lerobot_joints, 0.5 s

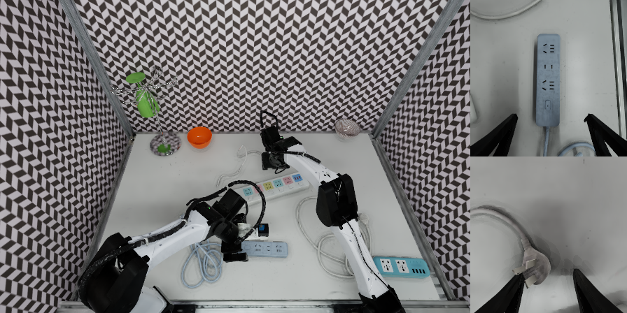R joints 26 152 138 -54 13 21, 551 -77 20, 41 -4 -91, 2 -100 5, 62. L joints -41 85 51 -37 21 47, 194 55 78, -2 -48 -88, -100 3 1, 93. Camera -86 80 883, 62 1 -79, 0 -100 -1
{"right_j1.pos": 25.6, "right_j2.pos": 151.5, "right_j3.pos": 138.4, "right_j4.pos": -53.8, "right_j5.pos": 12.6, "right_j6.pos": 21.3, "right_grip.pos": 65, "left_j1.pos": -41.1, "left_j2.pos": 84.5, "left_j3.pos": 51.3, "left_j4.pos": -37.1, "left_j5.pos": 21.5, "left_j6.pos": 46.6, "left_grip.pos": 99}

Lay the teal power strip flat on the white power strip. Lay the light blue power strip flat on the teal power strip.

{"right_j1.pos": 26.8, "right_j2.pos": 127.8, "right_j3.pos": 108.0, "right_j4.pos": -44.9, "right_j5.pos": 20.2, "right_j6.pos": 35.2, "right_grip.pos": 73, "left_j1.pos": -41.1, "left_j2.pos": 84.5, "left_j3.pos": 51.3, "left_j4.pos": -37.1, "left_j5.pos": 21.5, "left_j6.pos": 46.6, "left_grip.pos": 100}
